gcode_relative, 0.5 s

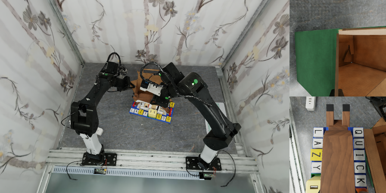R 230 6 335, 12 54 -84, 97 -25 -3, 28. L 413 129 170, 26 -67 -69, -3 -72 69, 3. Camera -122 33 974, 50 2 -86, 4 -100 0

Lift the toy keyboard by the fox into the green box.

T1 G91 G1 X1.4 Y0.0 Z1.1 A-0.2 B-0.3 C-0.5 S0.0
T2 G91 G1 X-57.6 Y4.8 Z-2.2 A-0.1 B-0.1 C-8.0 S0.0
